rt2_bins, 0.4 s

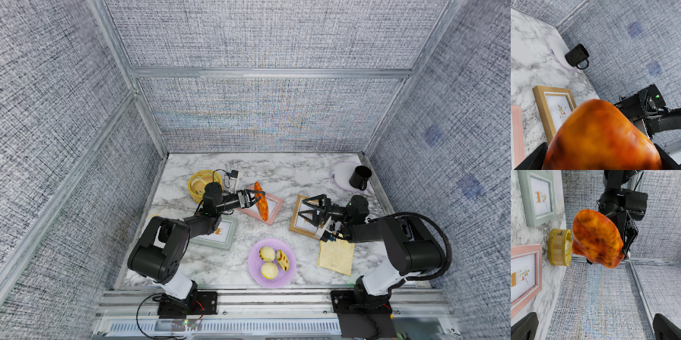R 281 -119 180, 16 99 1, -4 0 100, 94. L 335 53 202, 34 -94 -7, -53 -25 81, 76. Camera -125 71 886, 65 -1 -76, -1 -100 0

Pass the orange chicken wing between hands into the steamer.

0 129 126 128 128 128 127 0 193 164 121 182 127 173 65
